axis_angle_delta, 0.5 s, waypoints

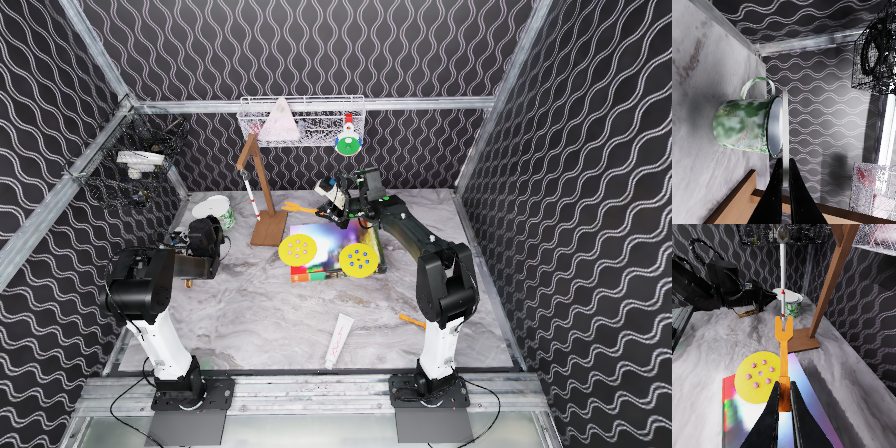R 430 -22 234, 26 87 -43, 96 -29 0, 12. L 498 354 128, 93 30 -21, 22 0 97, 5. Camera -126 -70 867, 63 0 -78, -1 -100 -1

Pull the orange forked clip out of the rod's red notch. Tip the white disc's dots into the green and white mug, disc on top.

right position: 0.0 0.0 0.0; rotation: -0.24 0.73 -0.64 0.1; gripper: 0.0
left position: 1.1 0.0 0.0; rotation: -0.15 -0.83 -0.53 9.2; gripper: 0.0
